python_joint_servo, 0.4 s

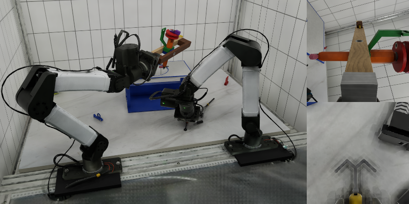R joints 61 99 48 -38 35 87, 214 -116 15, 51 -25 -82, -45 -89 0, 28. L joints -60 52 35 18 -17 -75, 214 27 315, 72 -69 1, -18 -17 97, 24. Camera -759 259 685, 85 -19 -49, -22 -98 0
right.servo_j([1.067, 1.720, 0.845, -0.665, 0.606, 1.520])
right.gripper.move(0.028)
left.servo_j([-1.044, 0.914, 0.613, 0.321, -0.292, -1.309])
left.gripper.move(0.024)

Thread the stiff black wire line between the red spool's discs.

right.servo_j([1.069, 1.726, 0.849, -0.664, 0.607, 1.524])
right.gripper.move(0.024)
left.gripper.move(0.000)
